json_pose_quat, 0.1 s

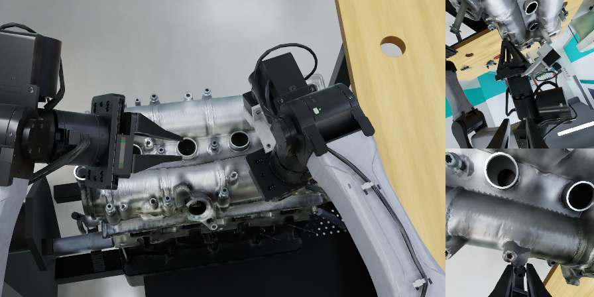R 322 -95 215, 13 5 -99, 42 -91 1, 16. L 299 51 371, 15 -85 -51, 91 -8 40, 19. Camera 0 2 987, 44 -2 -90, -1 -100 1
{"right": {"position": [0.322, -0.095, 0.215], "rotation": [0.012, -0.974, -0.215, -0.071], "gripper": 0.016}, "left": {"position": [0.299, 0.051, 0.371], "rotation": [0.444, 0.702, 0.513, -0.218], "gripper": 0.019}}

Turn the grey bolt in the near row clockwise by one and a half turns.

{"right": {"position": [0.319, -0.097, 0.218], "rotation": [0.009, -0.976, -0.211, -0.046], "gripper": 0.015}, "left": {"rotation": [0.445, 0.702, 0.512, -0.218], "gripper": 0.020}}
